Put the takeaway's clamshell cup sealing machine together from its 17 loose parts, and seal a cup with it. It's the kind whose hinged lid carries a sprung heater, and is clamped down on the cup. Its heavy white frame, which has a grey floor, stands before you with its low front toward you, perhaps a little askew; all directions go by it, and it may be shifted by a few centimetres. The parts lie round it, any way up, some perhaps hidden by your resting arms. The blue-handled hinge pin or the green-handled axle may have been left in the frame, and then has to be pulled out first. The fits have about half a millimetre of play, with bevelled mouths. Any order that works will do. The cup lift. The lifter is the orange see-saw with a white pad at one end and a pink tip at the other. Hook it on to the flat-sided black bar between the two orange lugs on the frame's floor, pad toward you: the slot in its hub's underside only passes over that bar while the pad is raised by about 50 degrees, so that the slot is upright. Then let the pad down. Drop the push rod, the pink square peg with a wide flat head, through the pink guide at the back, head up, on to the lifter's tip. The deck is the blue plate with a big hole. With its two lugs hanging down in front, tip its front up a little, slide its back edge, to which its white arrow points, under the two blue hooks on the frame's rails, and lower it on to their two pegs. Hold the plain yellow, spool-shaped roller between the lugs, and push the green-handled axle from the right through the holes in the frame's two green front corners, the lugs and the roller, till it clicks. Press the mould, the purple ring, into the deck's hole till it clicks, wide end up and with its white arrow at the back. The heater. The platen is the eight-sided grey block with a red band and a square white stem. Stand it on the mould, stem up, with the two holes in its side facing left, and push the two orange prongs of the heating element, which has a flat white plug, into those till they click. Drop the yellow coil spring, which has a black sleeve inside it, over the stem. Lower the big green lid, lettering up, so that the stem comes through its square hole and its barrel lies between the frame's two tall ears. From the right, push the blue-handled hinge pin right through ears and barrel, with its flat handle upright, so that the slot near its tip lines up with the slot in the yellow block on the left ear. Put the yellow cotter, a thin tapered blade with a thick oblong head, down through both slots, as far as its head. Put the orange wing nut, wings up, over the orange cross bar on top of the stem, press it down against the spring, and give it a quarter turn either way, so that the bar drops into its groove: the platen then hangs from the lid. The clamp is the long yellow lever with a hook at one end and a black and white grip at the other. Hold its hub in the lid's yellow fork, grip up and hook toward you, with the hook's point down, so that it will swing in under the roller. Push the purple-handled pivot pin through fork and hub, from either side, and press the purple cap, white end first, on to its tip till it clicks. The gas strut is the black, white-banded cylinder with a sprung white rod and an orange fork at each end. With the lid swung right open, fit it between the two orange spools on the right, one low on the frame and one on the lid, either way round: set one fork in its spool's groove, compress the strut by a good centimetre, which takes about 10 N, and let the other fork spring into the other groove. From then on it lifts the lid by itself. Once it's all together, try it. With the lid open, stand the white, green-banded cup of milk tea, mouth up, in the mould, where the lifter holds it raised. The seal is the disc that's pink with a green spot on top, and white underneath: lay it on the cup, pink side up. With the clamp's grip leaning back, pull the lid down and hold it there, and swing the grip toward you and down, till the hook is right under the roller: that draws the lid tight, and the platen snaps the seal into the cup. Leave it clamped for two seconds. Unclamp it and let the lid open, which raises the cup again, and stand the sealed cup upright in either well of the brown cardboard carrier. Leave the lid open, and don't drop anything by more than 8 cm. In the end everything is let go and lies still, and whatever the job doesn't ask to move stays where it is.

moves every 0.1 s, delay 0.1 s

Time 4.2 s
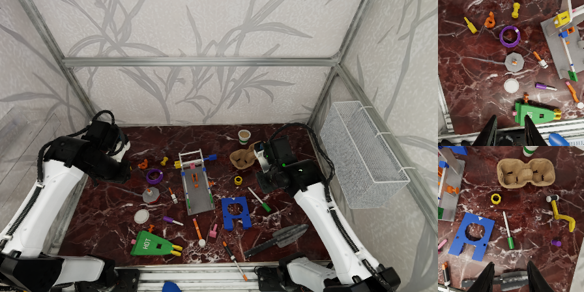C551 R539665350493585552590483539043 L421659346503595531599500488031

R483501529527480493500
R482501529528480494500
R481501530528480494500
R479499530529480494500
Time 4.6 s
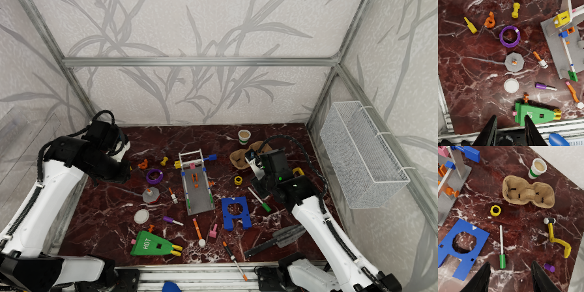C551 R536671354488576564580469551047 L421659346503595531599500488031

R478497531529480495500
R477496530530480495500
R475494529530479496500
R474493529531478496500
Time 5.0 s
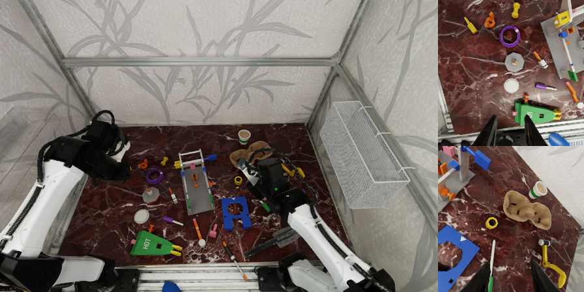C551 R531677360481564574567453558047 L421659346503595531599500488031

R473492528531478497500
R474493528530478496500
R474492527531478496500
R475489526532478497500
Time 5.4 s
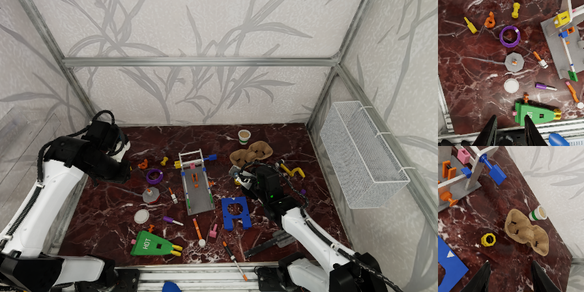C551 R525683365470553579553440560047 L421659346503595531599500488031

R476489524532478497500
R476486522533478497500
R477484521534478497500
R478482519534478497500
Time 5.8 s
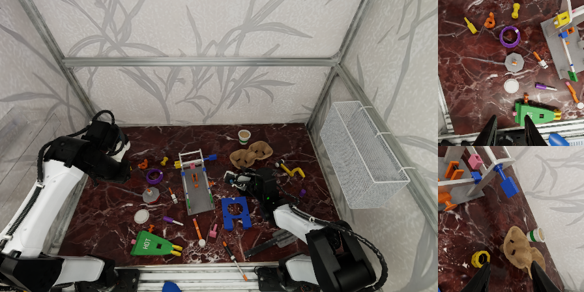C551 R519690372457541580538427558047 L421659346503595531599500488031

R479482517534478497500
R479480514534477496500
R480480511534477496500
R480477511535477496500
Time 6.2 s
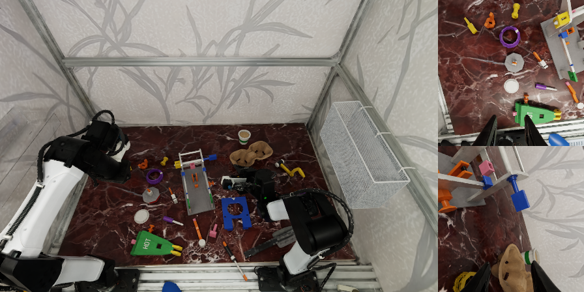C551 R513696378442528576522415548047 L421659346503595531599500488031

R481474512535477496500
R482475509535477496500
R484477506534478496500
R489479500527483497500
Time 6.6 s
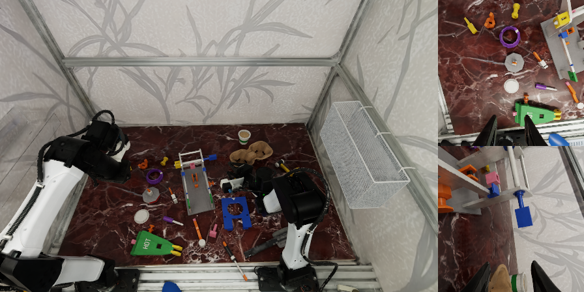C551 R508697382430516569511406533047 L421659346503595531599500488031

R490481498525483496500
R491482497525483496500
R493486499521486496500
R494491497516490497500
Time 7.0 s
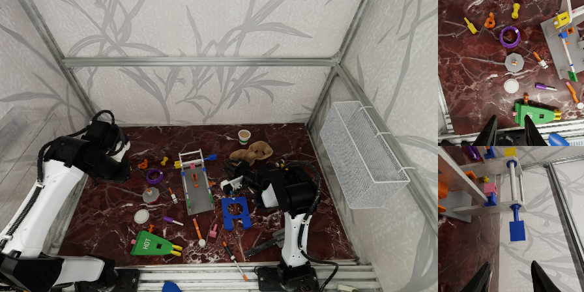C551 R504695385419505558504401514047 L421659346503595531599500488031

R494491496513492498500
R493491498511493499500
R493492500510494499500
R496493499508496499500
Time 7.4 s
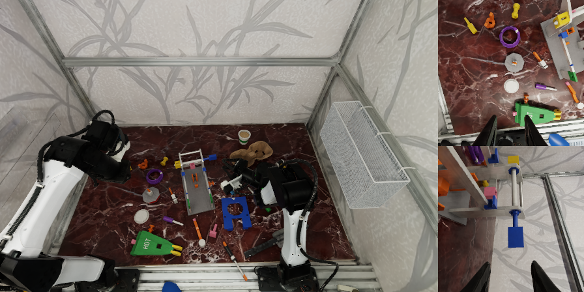C551 R502694386415502553501400506047 L421659346503595531599500488031

R498494498507497499500
R499496496506498500500
R500496496505498500500
R500496496505498500500
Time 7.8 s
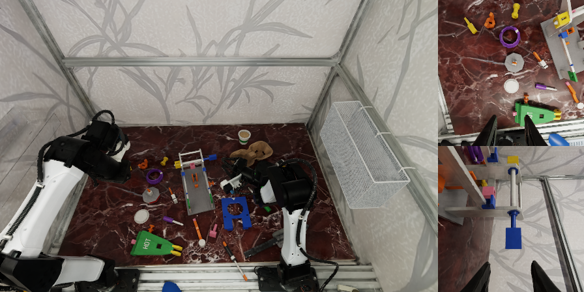C551 R502694386415501552500400503047 L421659346503595531599500488031

R500495496505498500500
R500496496504498500500
R500497497
R501499498
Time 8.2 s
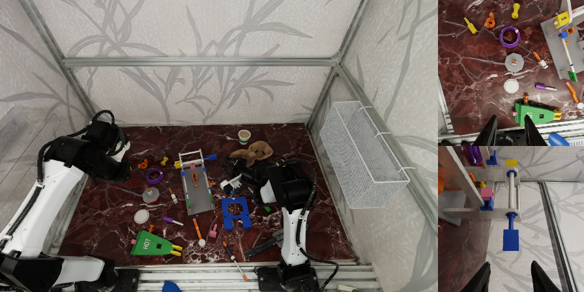C551 R501693386414500550500400499047 L421659346503595531599500488031

hold
R501502500
R501502500
R501503499
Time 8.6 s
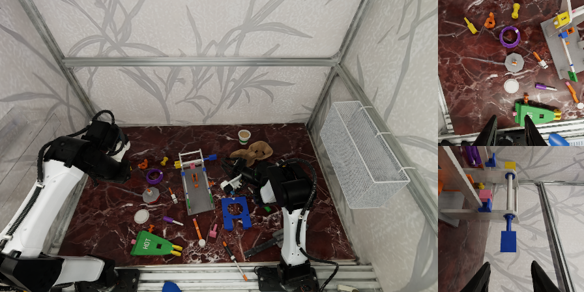C551 R501692385413499550500400498047 L421659346503595531599500488031

R501502500
R500502499
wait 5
R493501506
R487501510499502500500
R484501514
R486500512
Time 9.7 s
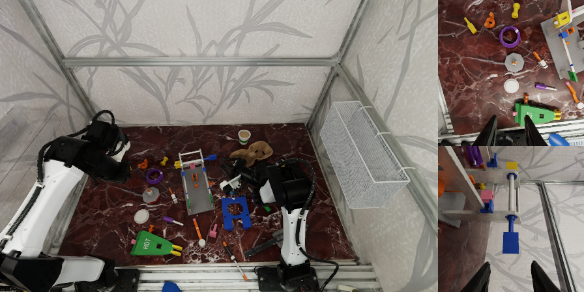C551 R500693386413499549500400499047 L421659346503595531599500488031

R489500513
R491500512499503500500
R490500512
R489500510
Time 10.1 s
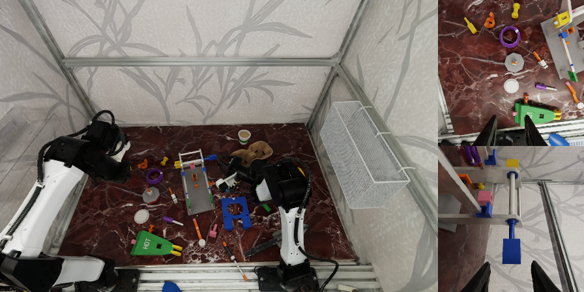C551 R496693388414499550500400499047 L421659346503595531599500488031

R490499511
R490499511
R490498510
R493499508
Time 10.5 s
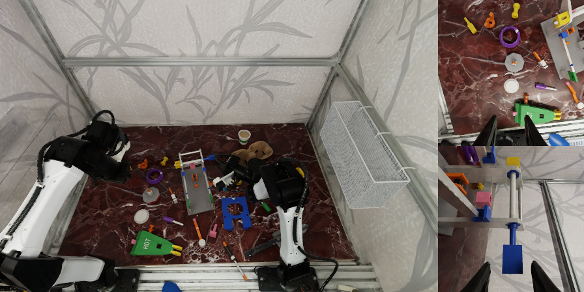C551 R494693390414500551500400499047 L421659346503595531599500488031

R495499506
R497499505
R497498505
R497498505
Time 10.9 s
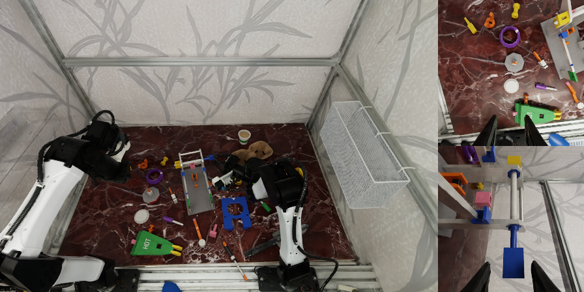C551 R493694390414500551500400500047 L421659346503595531599500488031

R497498505
R497498504
R498499502
hold
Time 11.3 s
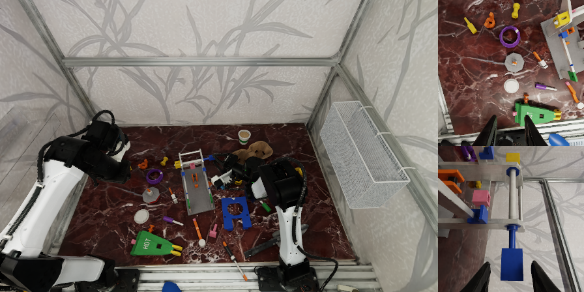C551 R492693391414500551500400499047 L421659346503595531599500488031

hold
hold
R500499500500500500460
R500499500500500500460
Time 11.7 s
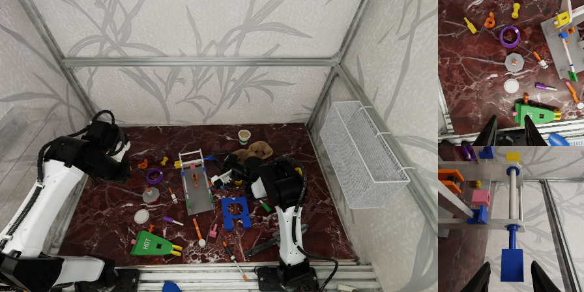C551 R492693392414500552500400500047 L421659346503595531599500488031

R500499500500500500474
R500499500500500501478
R500499500500500501478
R500500500500500501478
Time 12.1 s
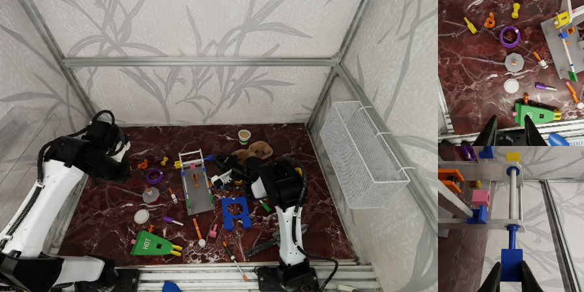C551 R492693392414500552500400499023 L421659346503595531599500488031

hold
hold
hold
hold
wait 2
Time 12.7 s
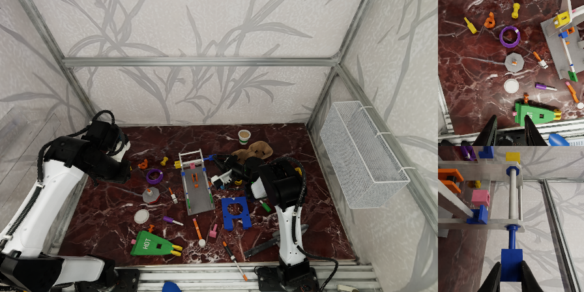C551 R492693392414499552500400499023 L421659346503595531599500488031

hold
R504500502
R508500505499500499490
R512500506
R514500506
R517501507
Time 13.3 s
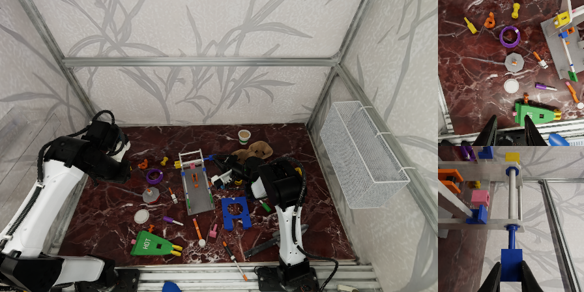C551 R492693392414499551501400499023 L421659346503595531599500488031

R519501507
R521501507
R521501507
R518501506
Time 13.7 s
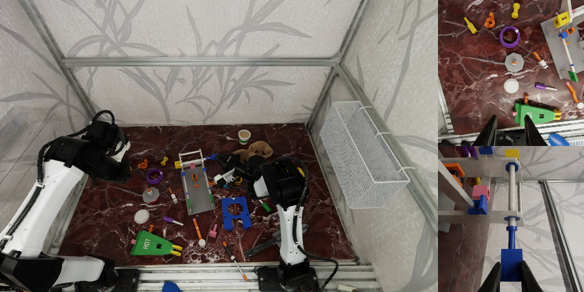C551 R495693392413499550501400500023 L421659346503595531599500488031

R518501506
R515500505
R511500504
R508500503
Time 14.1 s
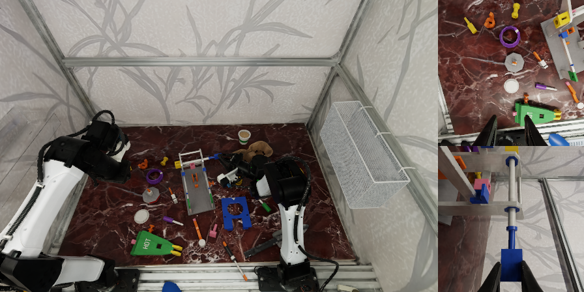C551 R498693393413499550501400501023 L421659346503595531599500488031

R508500503
R507500503
R506500503
R504500502
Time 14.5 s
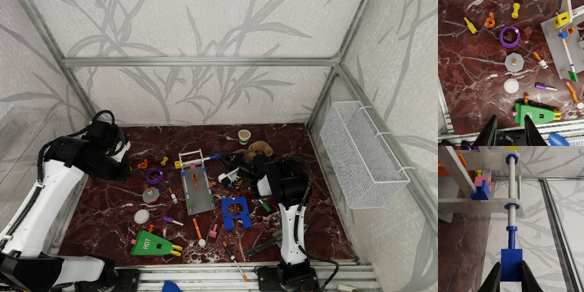C551 R499693394413500550501400501023 L421659346503595531599500488031

R502500502
R502500502
R502500502
R502500502
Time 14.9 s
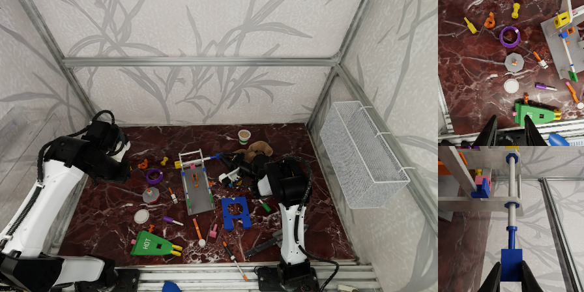C551 R500693394413499550501400500023 L421659346503595531599500488031

R502501502
R501501501
R501501501
R502501501
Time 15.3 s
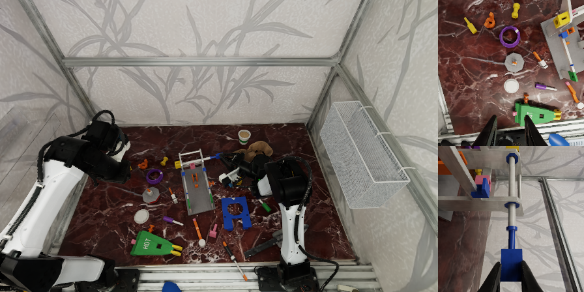C551 R500693394413500550500400500023 L421659346503595531599500488031

R501501501
R501501501
R501501501
R502501501
R501501501
R501501501
R501501501
R501501501
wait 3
R506501503500503500490
R510501505500504501490
R516501507500504501490
R521501508500504501490
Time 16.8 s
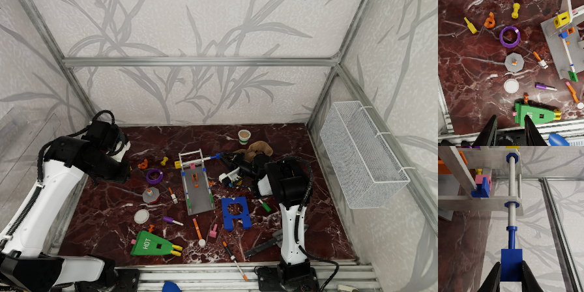C551 R500693394413500550500400500024 L421659346503595531599500488031

R525501509500504501490
R526501509500504501490
R526501509500503501490
R524501508
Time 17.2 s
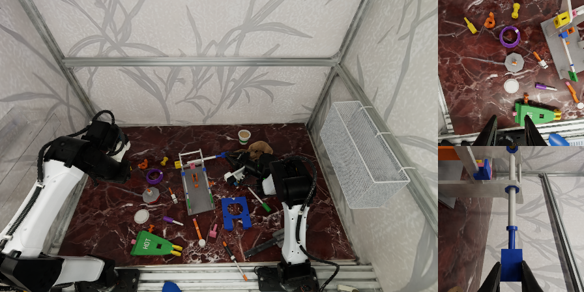C551 R507693396415500552500400500023 L421659346503595531599500488031

R522501506
R520501505
R519500505
R518500505
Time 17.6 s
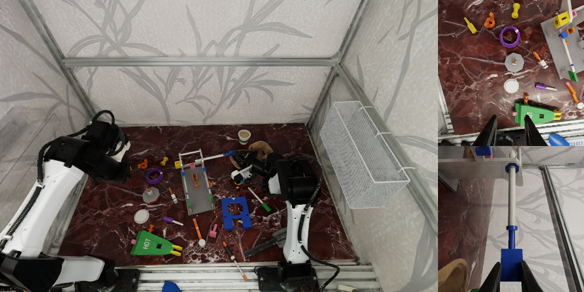C551 R515693398417500555501400501023 L421659346503595531599500488031

R510500503502497500490
R508500503502496500490
R507500503502496500490
R508500503502496500490
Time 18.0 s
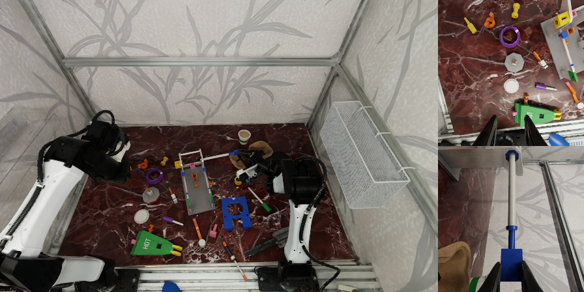C551 R520693399417501556501400502023 L421659346503595531599500488031

R505500501503496500490
R501500499503494500490
R495499493503490501490
R494499491503488501490
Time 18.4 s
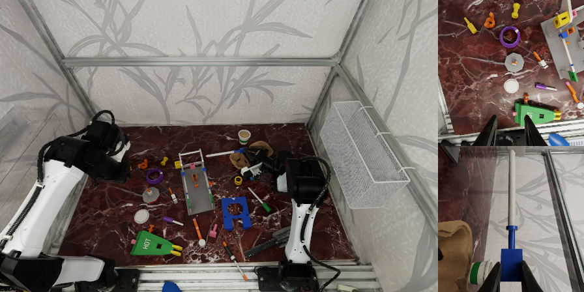C551 R526694402420501561500400502023 L421659346503595531599500488031

R495499490503487501490
R493498489503486501490
R488497488503486501490
R485497487502486501490
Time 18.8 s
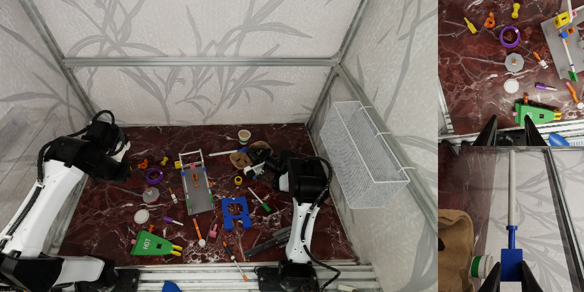C551 R529694404421501561500400502023 L421659346503595531599500488031

R483498486502486501490
R484498487502487501490
R484497487503487501490
R484497487503487501490
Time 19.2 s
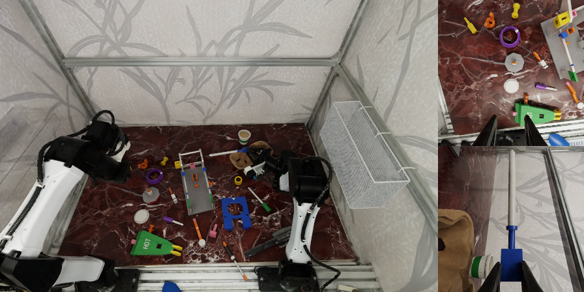C551 R529694403421501561500400502023 L421659346503595531599500488031

R485497488503488501490
R489497489502490500490
R491496491502492500490
R493497493502494500490
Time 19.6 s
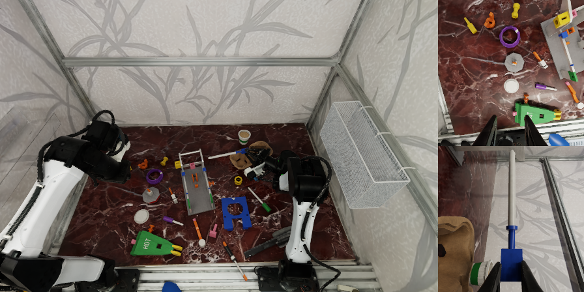C551 R528694402417500556501400501023 L421659346503595531599500488031

R495497496501497500490
R497499498
R498501499
hold
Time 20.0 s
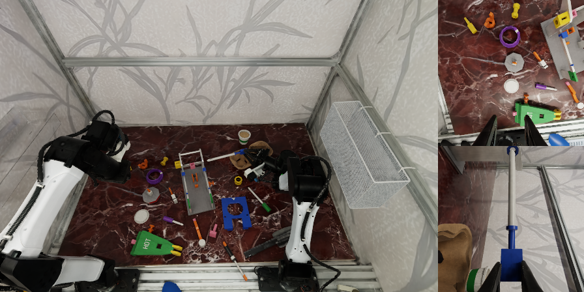C551 R526693400414499552501400500023 L421659346503595531599500488031

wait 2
R509501503498502501490
R517501504497503501490
R520501503492507504490
R520502501486511507490
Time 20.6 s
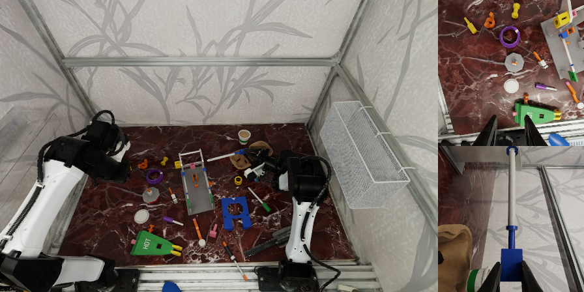C551 R527693400414499552501400501023 L421659346503595531599500488031

R519504496482514510490
R518501492480516511490
R521496491481518511490
R524494490482519510490
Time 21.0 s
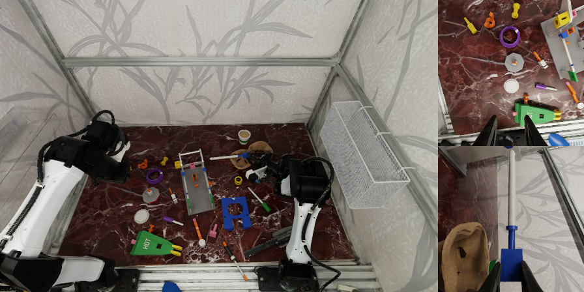C551 R530697398420503560510402518023 L421659346503595531599500488031

R526497488482519511490
R527501486481519511490
R527504483480519511490
R527504482480519511490
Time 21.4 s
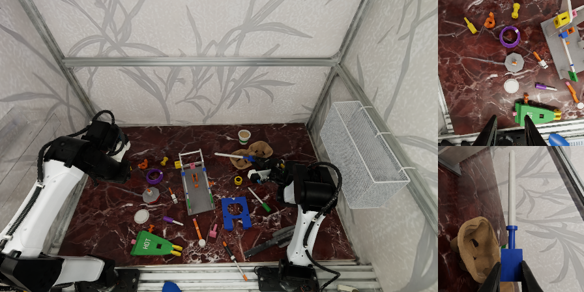C551 R535697393429507570521407531023 L421659346503595531599500488031

R528504480480519511490
R528506479480519511490
R528509476479519511490
R528510475479519511490
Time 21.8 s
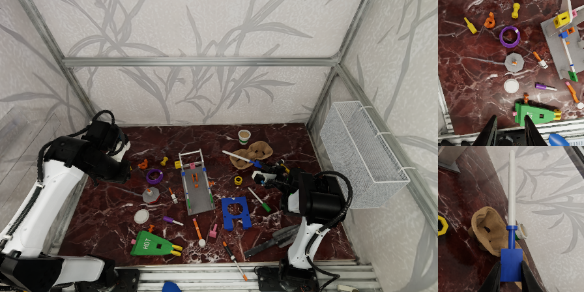C551 R542698385442517580538419545024 L421659346503595531599500488031

R528512474479519511490
R527514473478518511490
R527516472478518512490
R526518470477518512490
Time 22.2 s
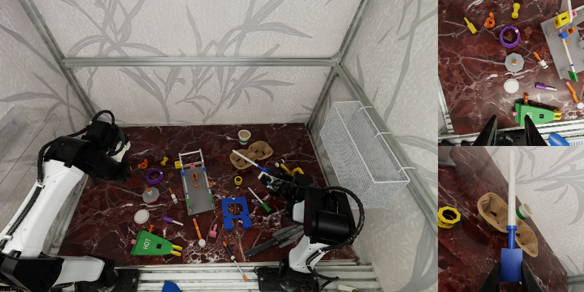C551 R550699378454527584553432551024 L421659346503595531599500488031

R524519469477518512490
R523521468476517512490
R522522468476517512490
R521524468475517513490
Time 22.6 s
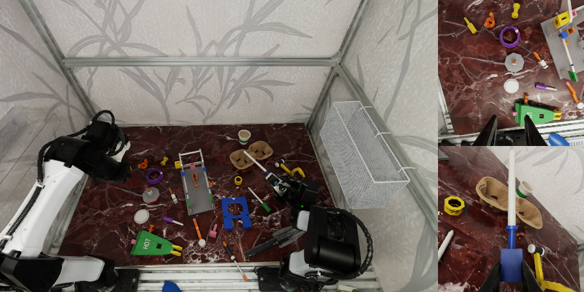C551 R557701370465538585568448551024 L421659346503595531599500488031

R518525467474517513490
R517526467474517513490
R515525469475517513490
R514522473476516512490
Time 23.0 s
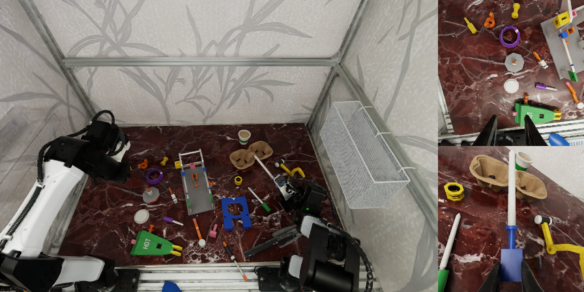C551 R563706362473552581581467548024 L421659346503595531599500488031

R511515481482512509490
R510511486485512508490
R509509488486511507490
R509508489487511507490
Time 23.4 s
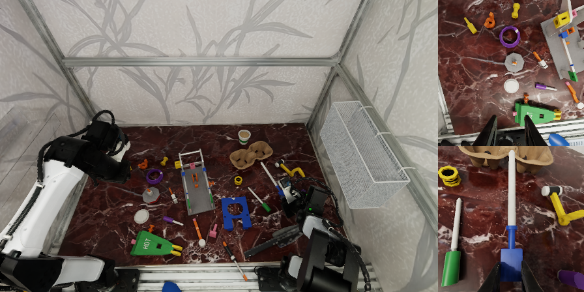C551 R565711357477565573589483543024 L421659346503595531599500488031

R508504492491509505490
R507505494491508504490
R505507494491508505490
R506507496490509505490
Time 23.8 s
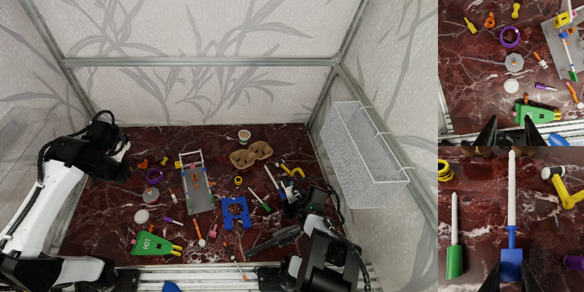C551 R567713354479570568593492537024 L421659346503595531599500488031

R505509496489509505490
R504506496492507504490
R503503497495504502490
R501501498497502501490
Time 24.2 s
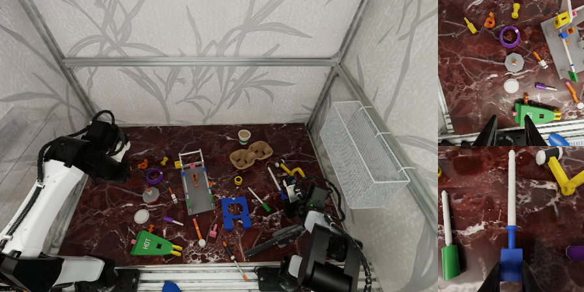C551 R568715354482575564596498529024 L421659346503595531599500488031

hold
hold
hold
hold
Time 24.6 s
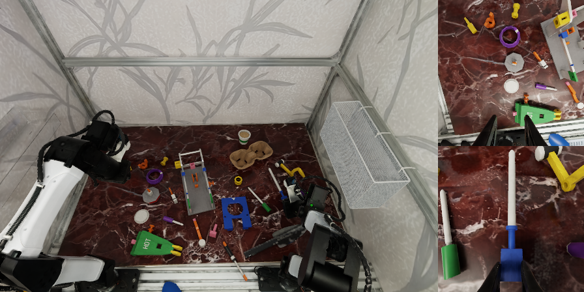C551 R568716353482576563596499528024 L421659346503595531599500488031

hold
hold
hold
hold
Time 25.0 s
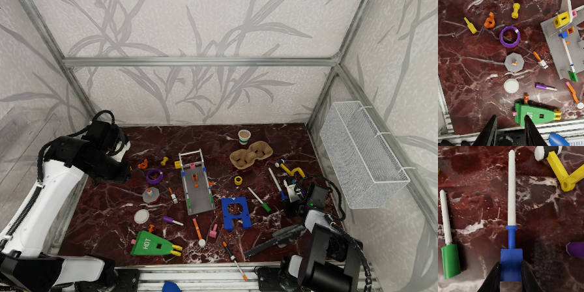C551 R568715353482576562596500528024 L421659346503595531599500488031

hold
hold
R501506500498500500490 L510509494500499499518
R501512499496500499490 L521517488500499499518
R501515499495500499490 L526522485500498500510
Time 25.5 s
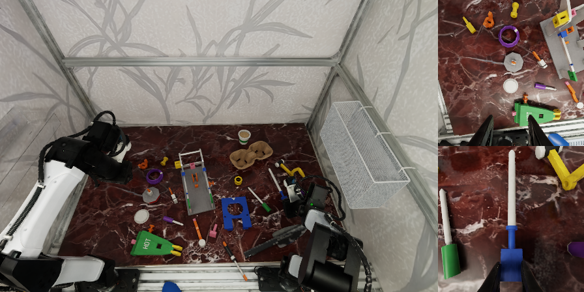C551 R568717353482577561596501528024 L423661344504595530599500487043

R502512500 L526521486500494500500
R503507503 L526520488501489500500
R503509501 L527521488501486500500
R502508498 L518515492501487500500
